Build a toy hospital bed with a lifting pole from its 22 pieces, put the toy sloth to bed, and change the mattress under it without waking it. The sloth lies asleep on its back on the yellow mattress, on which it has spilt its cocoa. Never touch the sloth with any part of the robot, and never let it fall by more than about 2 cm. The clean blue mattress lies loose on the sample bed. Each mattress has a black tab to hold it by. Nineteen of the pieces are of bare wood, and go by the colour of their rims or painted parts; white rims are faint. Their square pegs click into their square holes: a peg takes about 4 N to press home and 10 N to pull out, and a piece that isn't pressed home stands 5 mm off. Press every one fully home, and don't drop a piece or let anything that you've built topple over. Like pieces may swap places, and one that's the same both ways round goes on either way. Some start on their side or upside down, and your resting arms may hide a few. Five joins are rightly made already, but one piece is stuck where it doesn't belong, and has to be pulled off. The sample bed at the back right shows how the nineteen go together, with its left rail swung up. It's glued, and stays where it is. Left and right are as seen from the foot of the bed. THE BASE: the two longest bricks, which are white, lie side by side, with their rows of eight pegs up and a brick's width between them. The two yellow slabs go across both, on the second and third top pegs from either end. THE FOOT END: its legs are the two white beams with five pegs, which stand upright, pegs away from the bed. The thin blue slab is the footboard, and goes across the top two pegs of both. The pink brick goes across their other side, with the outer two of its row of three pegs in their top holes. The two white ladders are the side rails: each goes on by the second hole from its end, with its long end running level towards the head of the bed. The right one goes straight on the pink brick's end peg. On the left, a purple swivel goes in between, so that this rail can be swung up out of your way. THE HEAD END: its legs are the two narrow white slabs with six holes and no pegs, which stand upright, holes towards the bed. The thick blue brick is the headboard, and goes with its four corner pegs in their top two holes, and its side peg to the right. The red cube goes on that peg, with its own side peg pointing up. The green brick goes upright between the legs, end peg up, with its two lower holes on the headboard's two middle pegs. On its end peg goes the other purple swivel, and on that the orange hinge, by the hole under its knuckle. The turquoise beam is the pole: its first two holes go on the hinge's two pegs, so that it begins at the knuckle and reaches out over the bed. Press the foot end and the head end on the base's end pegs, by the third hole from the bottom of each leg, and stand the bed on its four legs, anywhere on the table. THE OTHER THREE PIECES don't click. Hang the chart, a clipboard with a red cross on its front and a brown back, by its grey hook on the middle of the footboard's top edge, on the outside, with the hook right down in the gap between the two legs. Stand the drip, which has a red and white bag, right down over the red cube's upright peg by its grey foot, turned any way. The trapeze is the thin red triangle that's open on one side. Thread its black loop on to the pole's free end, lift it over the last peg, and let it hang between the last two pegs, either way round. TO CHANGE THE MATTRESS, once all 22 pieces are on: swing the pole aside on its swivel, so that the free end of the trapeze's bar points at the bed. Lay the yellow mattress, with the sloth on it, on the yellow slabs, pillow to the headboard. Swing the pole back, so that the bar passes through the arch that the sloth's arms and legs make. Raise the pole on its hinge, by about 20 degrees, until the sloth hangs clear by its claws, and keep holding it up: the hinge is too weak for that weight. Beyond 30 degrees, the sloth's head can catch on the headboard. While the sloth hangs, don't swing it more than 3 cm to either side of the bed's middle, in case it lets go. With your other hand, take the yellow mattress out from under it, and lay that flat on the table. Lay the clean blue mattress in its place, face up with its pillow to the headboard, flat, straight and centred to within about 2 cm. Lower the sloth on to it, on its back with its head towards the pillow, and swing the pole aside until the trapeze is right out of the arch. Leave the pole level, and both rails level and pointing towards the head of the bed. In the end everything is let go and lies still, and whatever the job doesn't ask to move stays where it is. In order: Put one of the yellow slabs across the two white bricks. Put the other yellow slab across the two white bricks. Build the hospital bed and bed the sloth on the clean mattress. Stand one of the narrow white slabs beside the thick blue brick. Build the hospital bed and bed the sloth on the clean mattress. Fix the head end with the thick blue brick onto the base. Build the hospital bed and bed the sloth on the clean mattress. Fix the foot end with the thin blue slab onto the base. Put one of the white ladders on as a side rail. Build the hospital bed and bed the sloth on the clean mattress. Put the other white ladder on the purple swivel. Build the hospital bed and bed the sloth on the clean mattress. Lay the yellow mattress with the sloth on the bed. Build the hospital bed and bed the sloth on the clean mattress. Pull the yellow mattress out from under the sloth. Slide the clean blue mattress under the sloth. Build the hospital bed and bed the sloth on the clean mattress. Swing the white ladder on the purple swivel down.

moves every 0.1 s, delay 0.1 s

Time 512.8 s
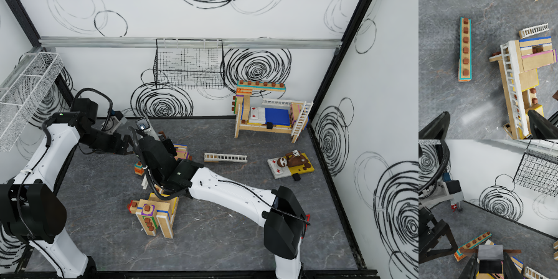C550 R457647379470531590592486535026 L428675385546584528587465465090

R532525543485534509490 L491523502498504504500
R536530541488534508490 L495520500496502503500
R537533540490533508490 L495520500496501502500
R531544529492526501490 L495519500496501502500
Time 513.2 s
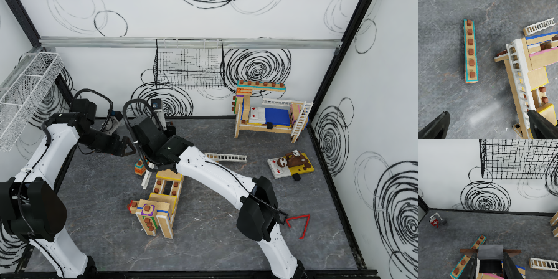C550 R462650395492539592600505506026 L426676386544585529586468461090

R524550520492519496490 L496519499496501502500
R516552508493511492490 L496519499496501502500
R510548501494506490490 L496519499496501502500
R509540496496503491490 L496518499496501502500
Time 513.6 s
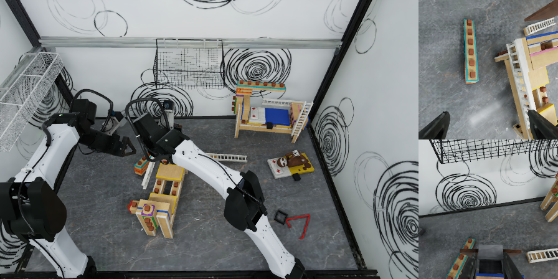C550 R467663403507546588599507488026 L426676386544585529586468461090

R509536496498503492490 L496518500496501502500
R508525497499503493490 L496518499496500502500
R506508498501502496490 L496518499496500502500
R505498499503502498490 L496518499496500502500
